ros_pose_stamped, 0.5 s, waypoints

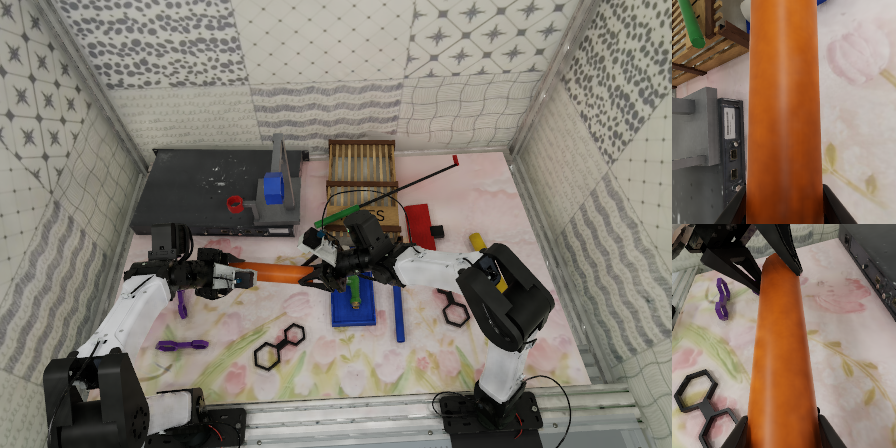R 286 69 117, 3 89 -45, 97 -13 -19, 41. L 301 219 121, 42 -56 -72, -81 12 -57, 43. Camera -138 5 928, 57 -1 -82, -5 -100 -2
right_pose: {position: {x: 0.2857, y: 0.0686, z: 0.1170}, orientation: {x: -0.672, y: -0.522, z: -0.338, w: 0.403}}
right_gripper: {position: 0.0414}
left_pose: {position: {x: 0.3013, y: 0.2190, z: 0.1212}, orientation: {x: -0.544, y: 0.749, z: -0.377, w: 0.003}}
left_gripper: {position: 0.0428}

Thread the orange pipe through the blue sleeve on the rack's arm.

right_pose: {position: {x: 0.2855, y: 0.0686, z: 0.1166}, orientation: {x: -0.672, y: -0.521, z: -0.338, w: 0.403}}
right_gripper: {position: 0.0000}
left_pose: {position: {x: 0.3004, y: 0.2190, z: 0.1212}, orientation: {x: -0.546, y: 0.749, z: -0.375, w: 0.000}}
left_gripper: {position: 0.0645}
